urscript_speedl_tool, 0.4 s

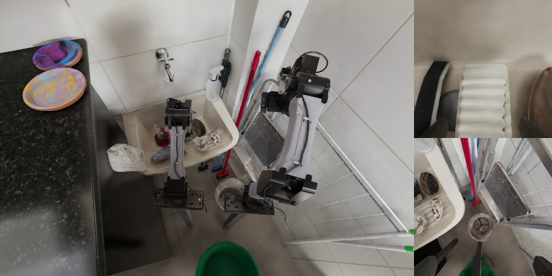R 264 530 447, 4 87 48, 100 0 -8, 92. L -120 999 666, -16 78 61, 95 -6 31, 68. Camera 1055, 2 86 51, 100 -2 0

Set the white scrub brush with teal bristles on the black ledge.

speedl(in_tool([0.000, 0.000, 0.000, 0.00, 0.00, 0.00]), a=5) # right
rq_move(0) # right
speedl(in_tool([0.000, 0.001, 0.002, 0.00, 0.01, 0.00]), a=5) # left
rq_move(100) # left
